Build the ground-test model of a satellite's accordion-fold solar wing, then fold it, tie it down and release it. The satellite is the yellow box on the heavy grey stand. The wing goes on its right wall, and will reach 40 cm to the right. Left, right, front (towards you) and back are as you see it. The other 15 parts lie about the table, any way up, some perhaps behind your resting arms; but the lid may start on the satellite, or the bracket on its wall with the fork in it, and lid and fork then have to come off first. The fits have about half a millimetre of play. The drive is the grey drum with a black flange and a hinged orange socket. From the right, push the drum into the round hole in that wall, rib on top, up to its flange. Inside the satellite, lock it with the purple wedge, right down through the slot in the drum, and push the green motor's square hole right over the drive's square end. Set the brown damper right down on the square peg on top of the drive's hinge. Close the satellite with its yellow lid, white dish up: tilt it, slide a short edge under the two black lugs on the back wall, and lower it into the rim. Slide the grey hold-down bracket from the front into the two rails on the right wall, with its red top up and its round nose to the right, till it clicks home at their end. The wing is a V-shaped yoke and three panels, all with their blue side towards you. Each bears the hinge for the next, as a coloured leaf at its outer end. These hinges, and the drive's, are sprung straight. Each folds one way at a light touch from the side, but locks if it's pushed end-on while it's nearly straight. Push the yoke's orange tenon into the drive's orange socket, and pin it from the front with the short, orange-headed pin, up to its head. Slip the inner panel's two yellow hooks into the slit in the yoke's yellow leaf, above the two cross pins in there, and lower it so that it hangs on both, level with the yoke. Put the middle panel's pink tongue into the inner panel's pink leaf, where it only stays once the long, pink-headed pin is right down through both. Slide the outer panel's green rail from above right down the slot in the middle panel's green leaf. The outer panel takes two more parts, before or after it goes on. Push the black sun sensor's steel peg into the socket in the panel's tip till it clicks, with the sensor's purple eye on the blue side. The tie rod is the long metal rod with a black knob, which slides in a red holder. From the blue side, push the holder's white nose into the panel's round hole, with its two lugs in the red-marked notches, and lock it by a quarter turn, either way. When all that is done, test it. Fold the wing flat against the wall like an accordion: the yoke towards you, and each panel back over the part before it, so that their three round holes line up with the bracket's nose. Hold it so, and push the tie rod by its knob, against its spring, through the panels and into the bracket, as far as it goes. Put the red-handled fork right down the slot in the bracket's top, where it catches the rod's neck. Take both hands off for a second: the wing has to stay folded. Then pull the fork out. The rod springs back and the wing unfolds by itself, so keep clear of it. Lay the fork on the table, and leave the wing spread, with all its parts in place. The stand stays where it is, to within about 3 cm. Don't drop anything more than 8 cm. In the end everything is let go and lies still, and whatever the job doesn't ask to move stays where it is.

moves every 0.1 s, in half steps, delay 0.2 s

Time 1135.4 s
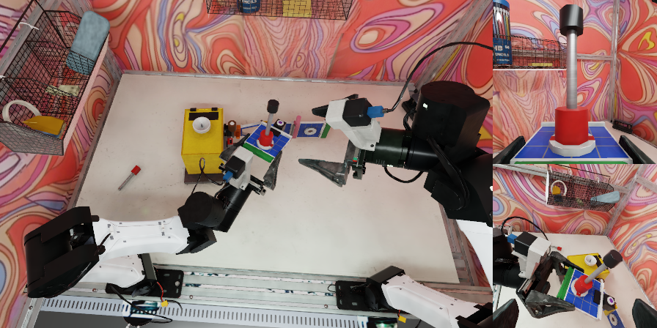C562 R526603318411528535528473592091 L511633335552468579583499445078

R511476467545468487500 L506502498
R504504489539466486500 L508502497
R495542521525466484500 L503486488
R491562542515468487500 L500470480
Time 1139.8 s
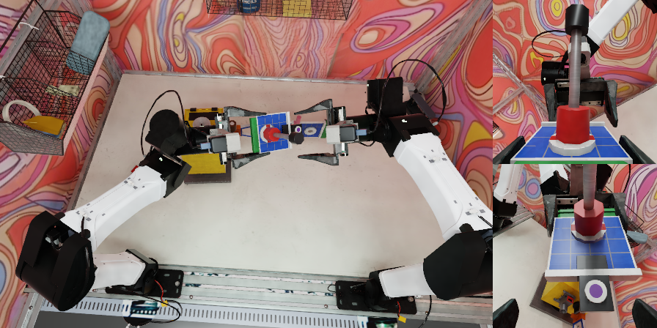C562 R528632338401513496489439579091 L512625334599485501510563423078

L510536507492494503490
L506530508492494503490
L504526509491494502490
L503524508491494502490
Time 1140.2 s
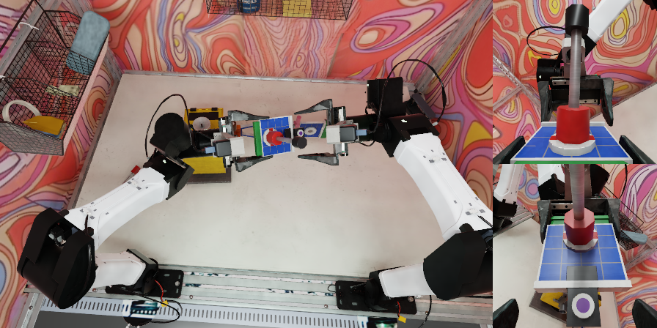C562 R527632338401513496489439579091 L514627334599486501510563423078

L503526508491496502490
L503526508490496503490
L503526508490496503490
L502524506490496503490
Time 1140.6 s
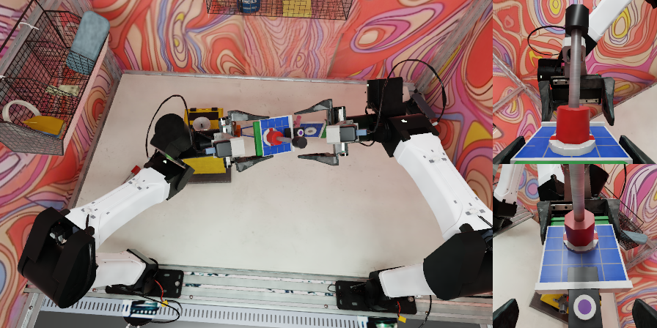C562 R527632338401513496489439579091 L514627334599485502511564424078

L502524506490496503490
L502524506490496503490
L502526506490496503490
L502526506490496503490
L502522506491496504490
L504514505492498503490
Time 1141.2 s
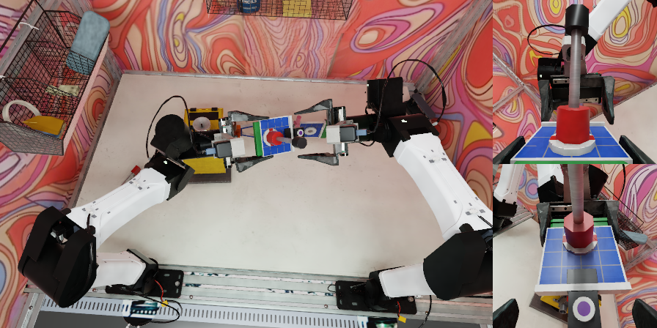C562 R527632338401513496489439579091 L514628334599485502511564424078

L504514505492498503490
L504514505492498503490
L504514505492498503490
L504514505492498503490
L504514505492498503490
L502514503492498503490
L502512503494498502490
L500510503
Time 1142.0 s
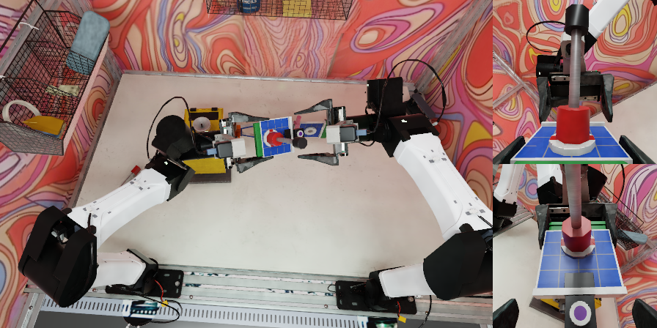C562 R527632338401513496489439579091 L514629334599486503511563423078

L500508503
L500508500
L500508500
L500506500
L500506500
L500506500
L500506500
L500506500
L500506500
L500506500
hold
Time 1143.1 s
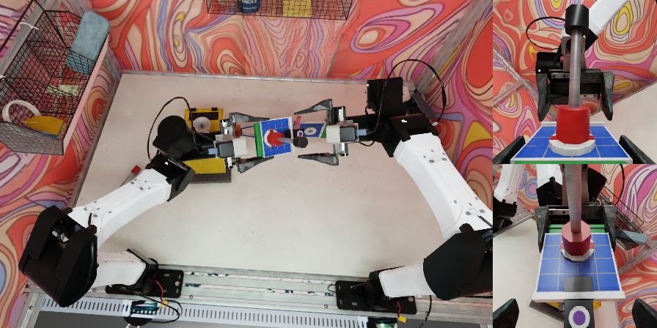C562 R527632338401513496489439579091 L514630335599486504512562422078

hold
hold
hold
R491502502
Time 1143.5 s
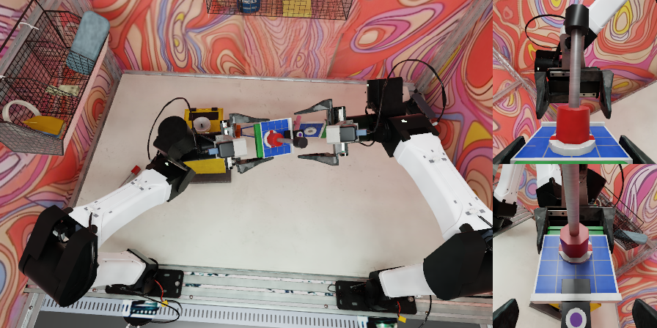C562 R527632338401513496489439579091 L514631335599487504512561422078

R484504502500500497500
R477502502
R476498505506502498500
R479500508506504498500
R482496509506506498500
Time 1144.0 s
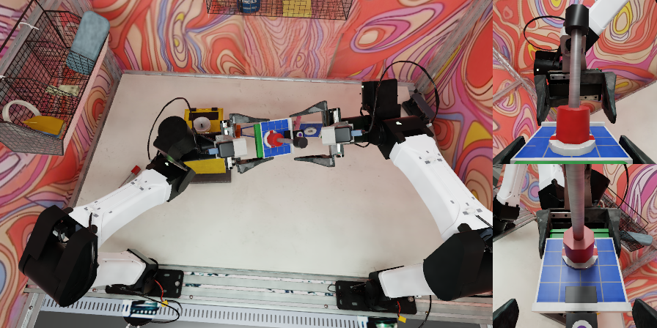C562 R525633338401513493487441580091 L514631335599487504511561421078

R484490509507506500500
R485488506507506500500
R485488506510506500500
R489488508510506500500
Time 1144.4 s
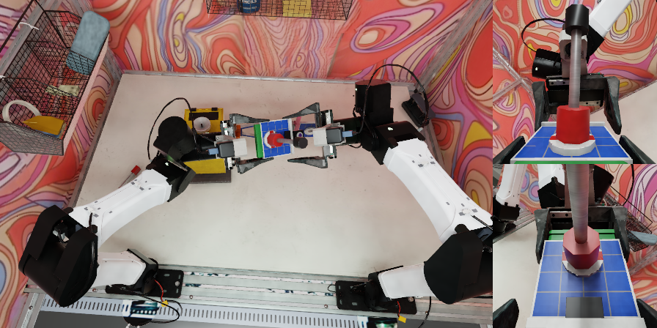C562 R522635338401513493487442581091 L514631335599487504511561421078

R490488507510506500500
R492490509509506498500
R493490508507504500500
R495490506507504500500
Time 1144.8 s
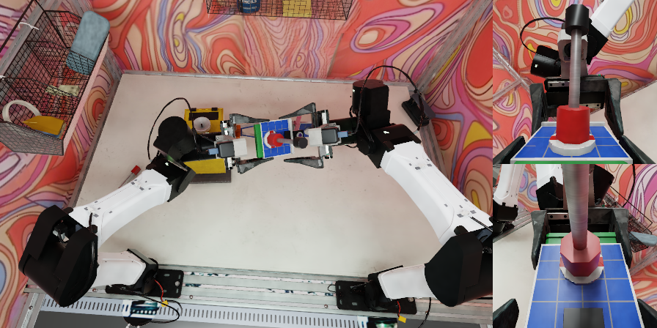C562 R520635338401513494487442580091 L514631335599487504511561421078

R499490508508504501500
R499490508507506500500
R500492507507506500500
R500492507507504500500
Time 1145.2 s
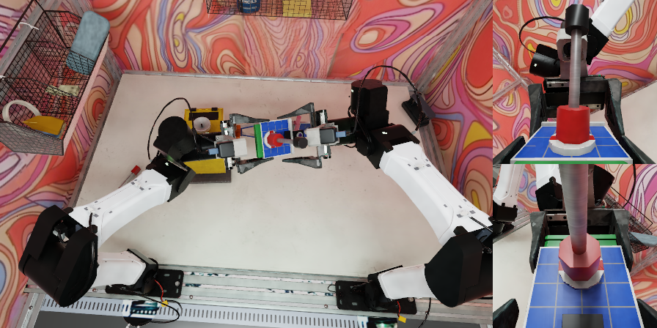C562 R519634338401513494487442580091 L514631335599487504511561421078

R499492506507504500500
R499490506509504498500
R501490504509504498500
R501490504509504498500
R499490506510504500500
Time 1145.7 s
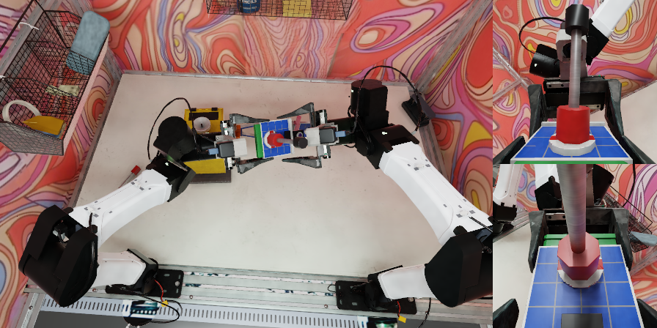C562 R519635338401513494487442581091 L514631335599487504511561421078

R500488507510504500500
R500488507510504500500
R500488507510504500500
R500488507510504500500
R500488507510504500500
R500488507510504500500
R500488507510504500500
R501488504508504501500
R501488504508502501500
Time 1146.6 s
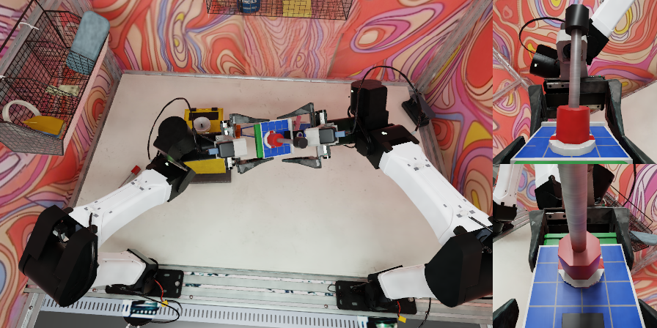C562 R519635338401514494487442581091 L514631335599487504511561421078

R501490502
R501496502
hold
hold
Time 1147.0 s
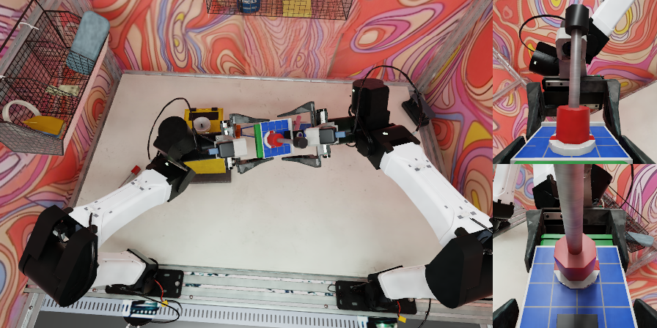C562 R519634338401514495488440579091 L514631335599487504511561421078

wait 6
R500498500500502500460
R500498500500502500460
R500498500500500500460
R500498500500500500460
R500498500500500500460
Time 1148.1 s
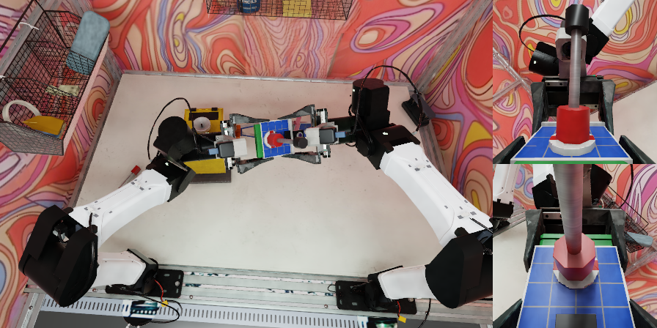C562 R519634338401514496488439579077 L514631335599487504511561421078

hold
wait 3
L500498500500500500515
L500498500500500500515
L500498500500500500513
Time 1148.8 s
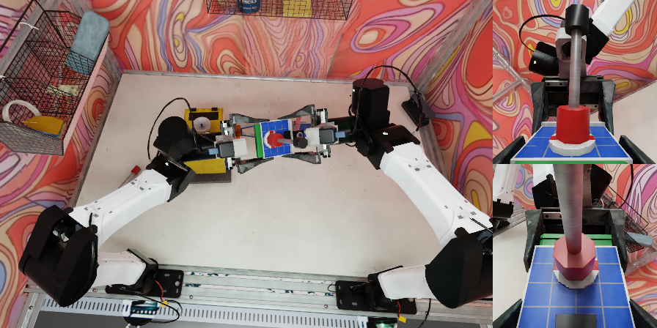C562 R519634338401514496488439579077 L514631335599487504511561421078

hold
hold
L500504500
L500504500
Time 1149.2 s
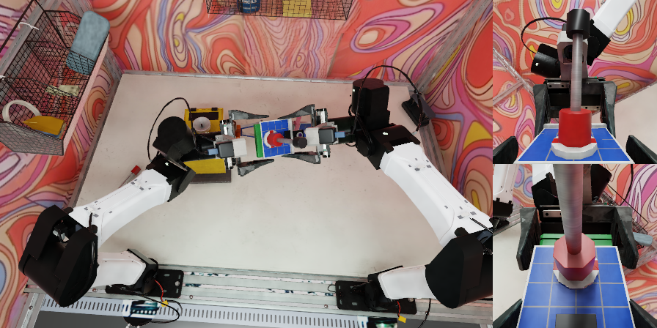C562 R519634339401514496488439579077 L514630335599486504512562422091

L500506500
L500506500
L500506500
L500506500
L500506500
L500506500
L500506500
L500504500
L502504499
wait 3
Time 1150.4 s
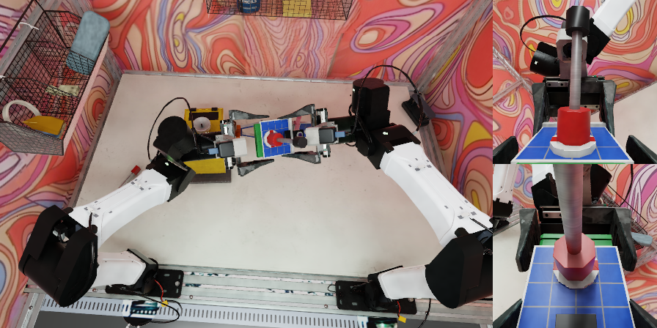C562 R519634339401514496488439579077 L514630335599486504512561422091

L483504500
R503500500 L466506501
L450504497
L440502492
L451490487
L462480488499502498500
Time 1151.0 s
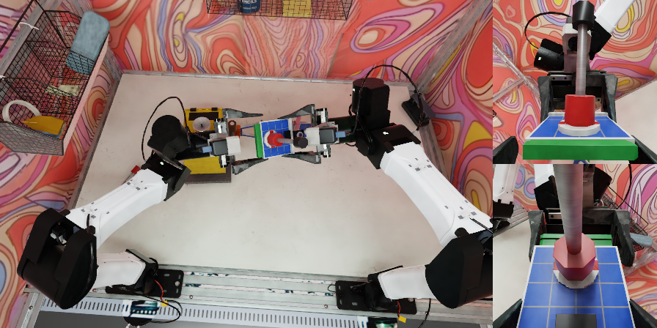C562 R519633338401514496488439578077 L510631336599487505512561422091

R512508526508506501490 L479476488
R525514554515512504490 L487476492
R539522576524516505490 L494482495
R545532588528518504490 L494488499
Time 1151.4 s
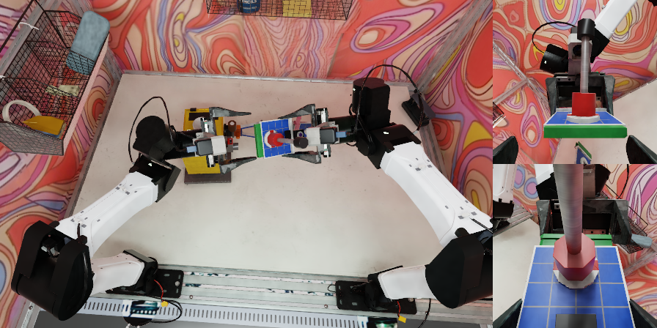C562 R519633339401513496489438577077 L505628335599486504512562422091

R543540585528516504490 L494496499
R547542580530514503490 L494498499
R551542576531514502490 L494496499
R555544574531516502490 L494496499
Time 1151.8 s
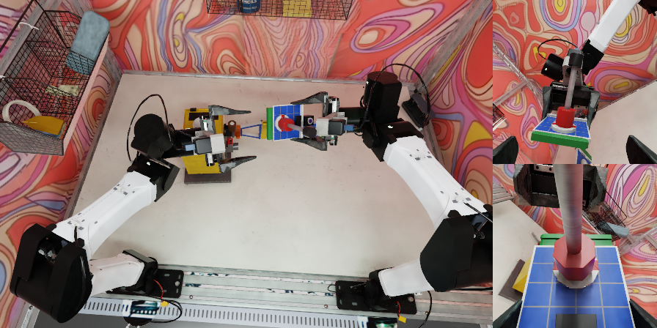C562 R526635351401510507497428569077 L505626334599486504512562422091

R559544571533516501490 L494496499
R561546567532516499490 L494496499
R563546565532516499490 L494494499
R567548560533516498490 L494494499
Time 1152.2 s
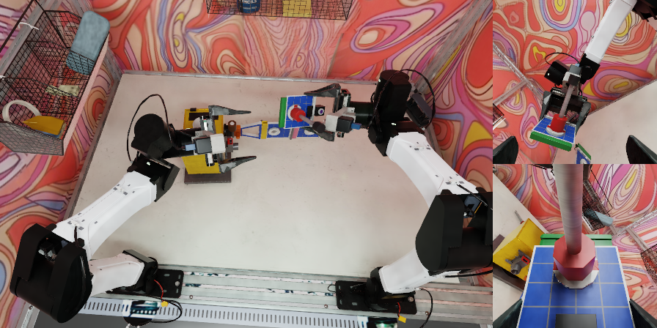C562 R535639362402508516503418557077 L505627335599486504512561422091

R569550556532516496490 L494494499
R568550552532516496490 L494494499
R573552548531518495490 L494494499
R575554544531518495490 L494494499
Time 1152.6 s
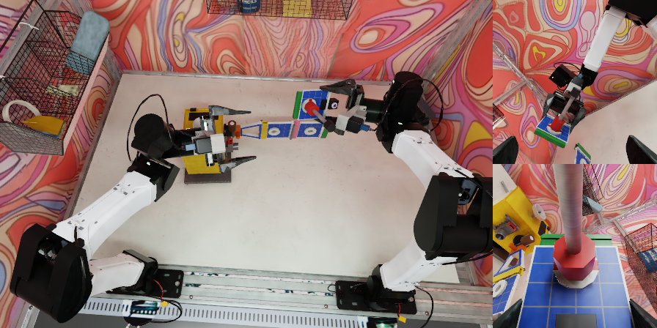C562 R546643371403505524506410543077 L505627335599486504512561422091

R574554540531518495490 L497496500
R576556536530520493490
R579556533531520492490
R573552528528520491490
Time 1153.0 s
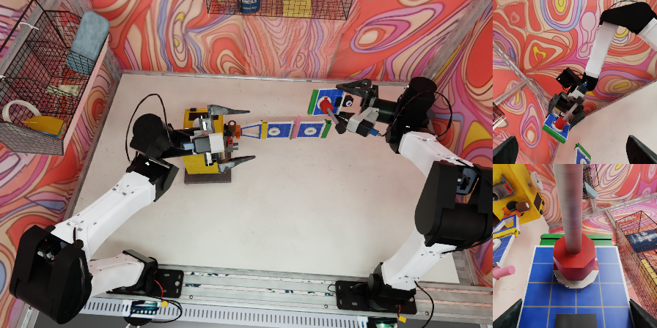C562 R558648377405503533507404528077 L504626334599486504512561422091

R572554527528520491490
R565554521524518492490
R551548515518514494490
R546548511516514495490
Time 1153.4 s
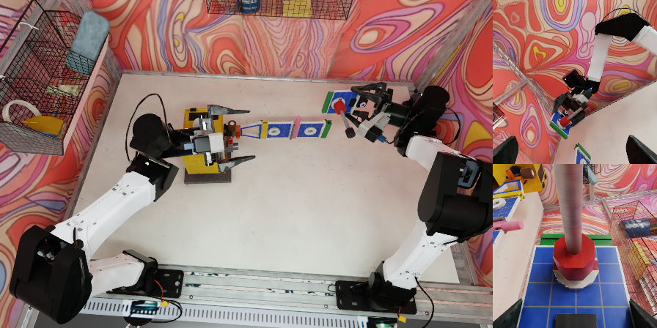C562 R569653381408501540504401512077 L504626334599486504512561421091

R539544509514514495490
R534544509510514497490
R527546510506514498490
R520548510504514499490
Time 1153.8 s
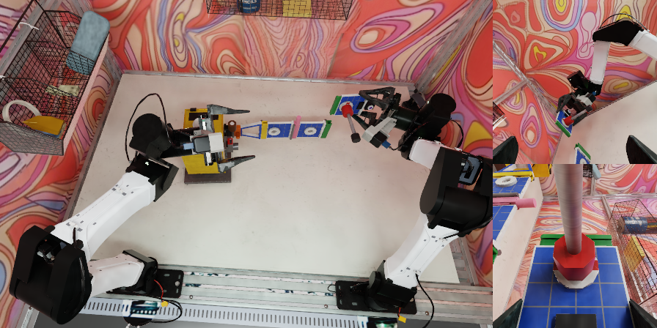C562 R575657381410500543501400502077 L504626334599486504512561421091

R516548511501514502490
R516544511500514503490
R511540512497512502490
R506538511495512504490
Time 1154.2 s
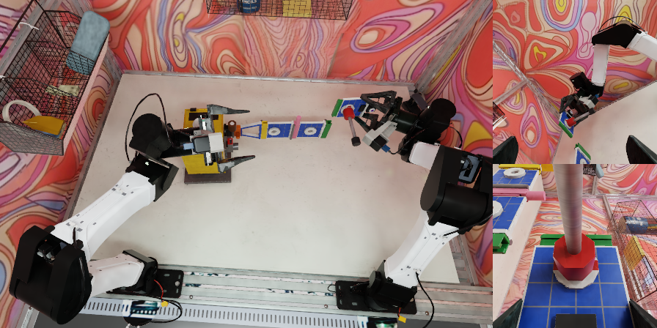C562 R577660381410500544499400497077 L504626334599486504512561421091

R501538512494512505490
R498540511494512505490
R501538512494512505490
R505534514492512506490
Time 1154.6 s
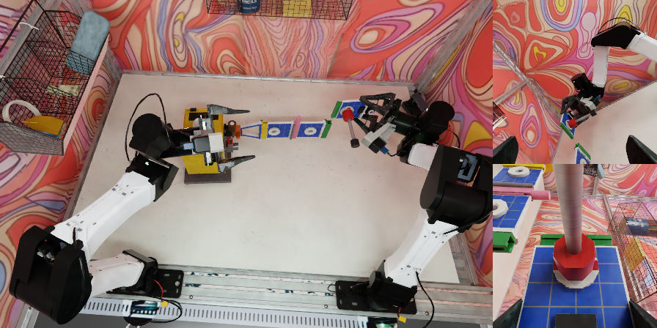C562 R577661381410500544498400495077 L504626334599486504512561421091

R504530512492512506490
R504530512491512504490
R504530512491512504490
R504530512489512506490
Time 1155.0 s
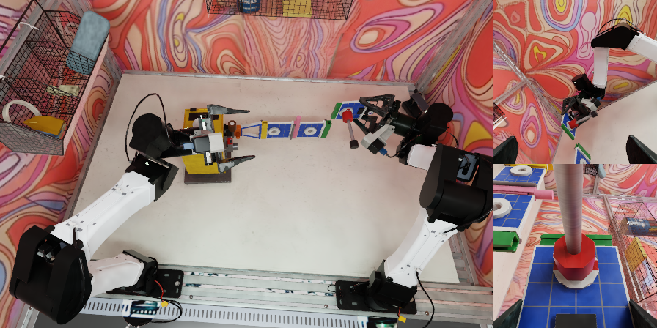C562 R577662381410499545498400495077 L504626334599486504512561421091

R504528512489512506490
R504526512491512504490
R504526512491512504490
R504526512492512506490
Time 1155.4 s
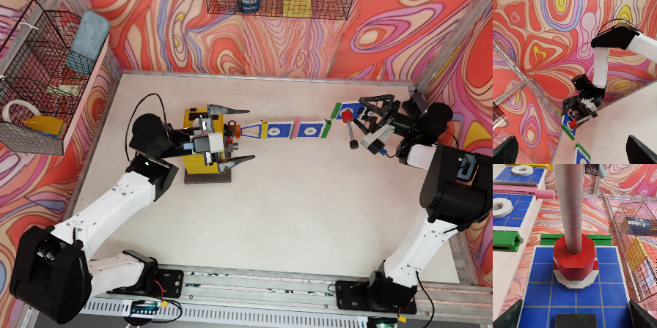C562 R577662381411500545498400495077 L504626334599486504512561421091

R504524512492512506490
R503524510492512506490
R503526510489510506490
R503526510489510506490
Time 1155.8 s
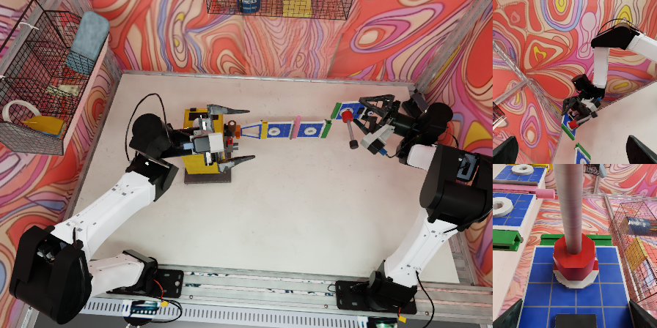C562 R577662382411500545498400494077 L504626334599486504512561421091

R503528510489510506490
R503526510489510506490
R503526510489510506490
R503526510489510506490
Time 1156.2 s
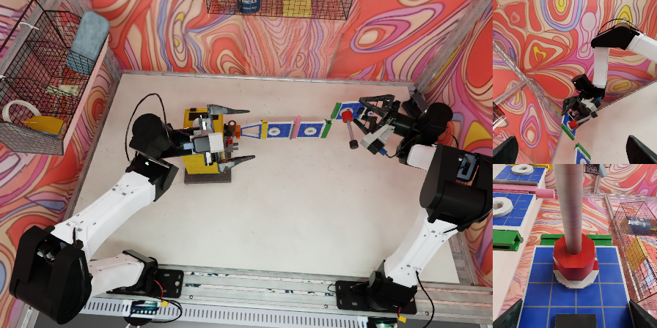C562 R577662382411500545498400495077 L504626334599486504512561421091

R503526510492510506490
R503526510492510506490
R503524510492510506490
R502522509491508504490
R502520509492508503490
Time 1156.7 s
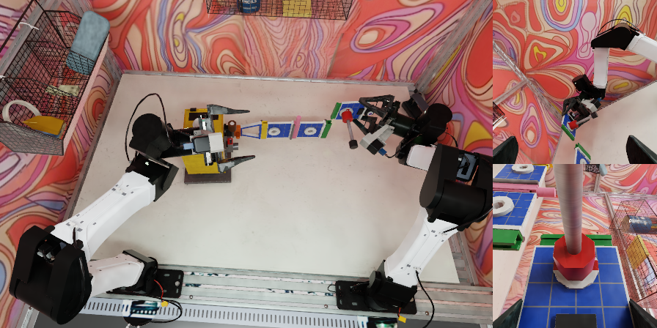C562 R577663382411499546498400495077 L504626334599486504512561421091

R503520508492508503490
R500518507494508505490
R500516507495508504490
R502516506495508504490
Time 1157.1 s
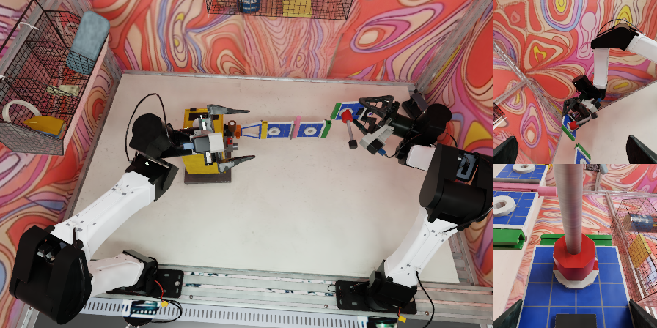C562 R577664382411500546498400496077 L504626334599486504512561421091

R502516506494506505490
R502516506494506505490
R502516506495506504490
R500518507494506505490
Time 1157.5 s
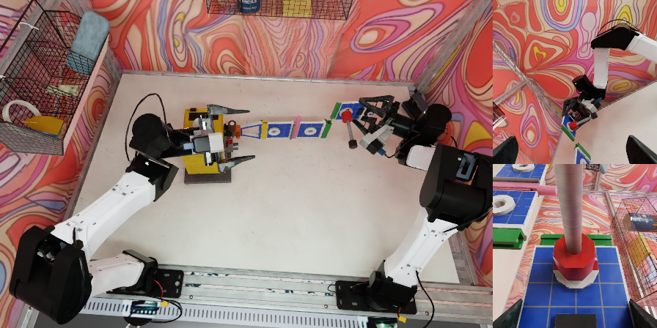C562 R577664382412500547499400496077 L504626334599486504512561421091

R500518507492506503490
R502518506492506503490
R502518506492506503490
R502516506495506504490
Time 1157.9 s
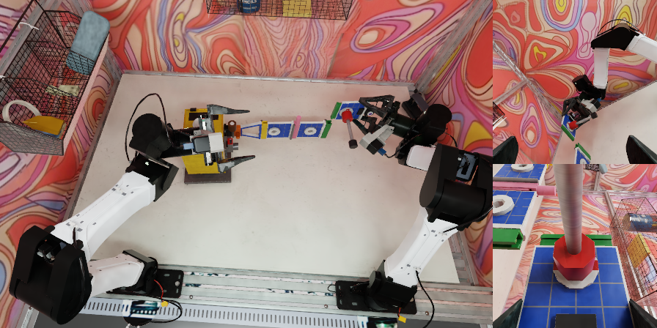C562 R577663382412499547499400496077 L504626334599486504512561421091

R499516506495506504490
R500516507497506502490
R502516506495506504490
R502516506495506504490
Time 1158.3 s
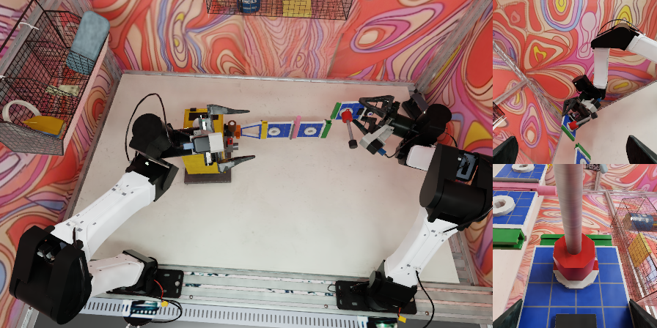C562 R577664382412500547499400497077 L504626334599486504512561421091

R500516507495506504490
R500516507495506504490
R502518506494506505490
R502518506494506505490
